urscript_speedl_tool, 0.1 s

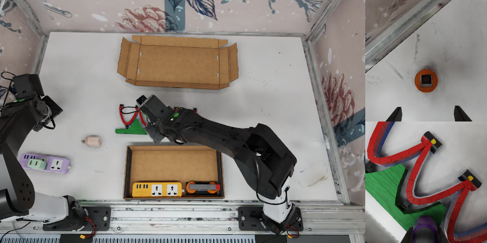R -73 802 314, -32 88 34, 73 0 69, 25. L -451 778 341, -38 87 32, 65 1 76, 55. Camera 847, 2 92 38, 100 -2 0

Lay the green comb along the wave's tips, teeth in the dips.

speedl(in_tool([0.000, 0.000, 0.000, 0.00, 0.00, 0.00]), a=5) # right
rq_move(255) # right
speedl(in_tool([0.000, 0.000, 0.000, 0.00, 0.00, 0.00]), a=5) # left
rq_move(101) # left
